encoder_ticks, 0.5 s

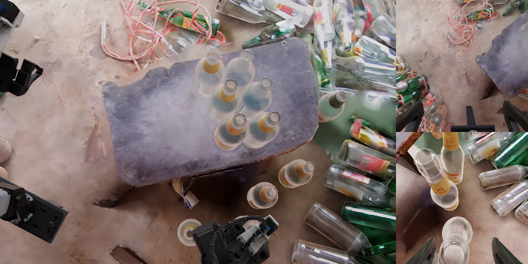R joints 52 78 20 -21 39 69, 199 -227 15, 59 -27 -76, -37 -93 4, 68. L joints 12 78 98 -84 6 12, 278 350 314, 45 -1 -89, -2 -100 0, 93. Camera 168 -89 1078, 18 9 -98, 45 -90 0
2640,2938,2278,1810,2495,2837,68,2185,2931,3160,1094,2119,2179,93

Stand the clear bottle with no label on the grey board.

2635,2949,2280,1839,2477,2828,67,2185,2931,3160,1094,2119,2179,93
